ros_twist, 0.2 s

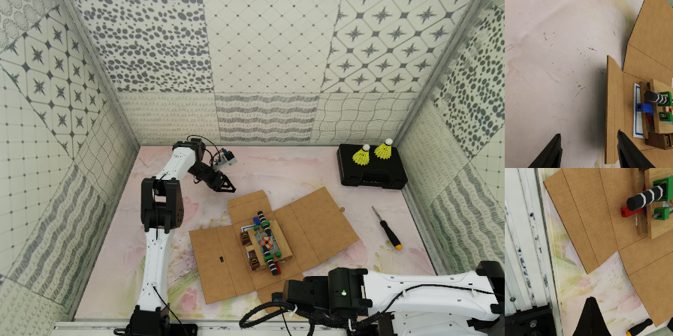R 79 -103 123, 30 5 -95, 95 2 30, 0. L 475 138 64, -9 -75 -65, -75 -38 54, 52. Camera -109 49 882, 64 1 -77, 0 -100 0

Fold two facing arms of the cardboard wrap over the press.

right_twist: {linear: {x: -0.157, y: 0.113, z: -0.102}, angular: {x: 0.07, y: -0.41, z: 0.96}}
right_gripper: {position: 0.000}
left_twist: {linear: {x: -0.001, y: 0.002, z: 0.003}, angular: {x: 0.01, y: 0.01, z: 0.00}}
left_gripper: {position: 0.052}
